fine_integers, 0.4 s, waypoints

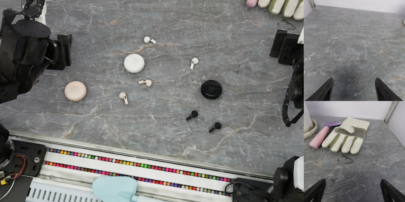R 379 -330 64, 90 -11 -42, -8 -99 7, 91. L 260 238 88, 86 6 -51, 8 -100 3, 68. Camera -148 -61 695, 43 8 -90, 17 -99 0
37940,-32966,6390,25628,-486,16277,9140,25987,23801,8819,-27120,-1377,-15489,6798

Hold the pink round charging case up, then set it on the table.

37941,-32966,6391,25627,-486,16278,9140,16445,18286,5461,-28837,-740,-11893,6606
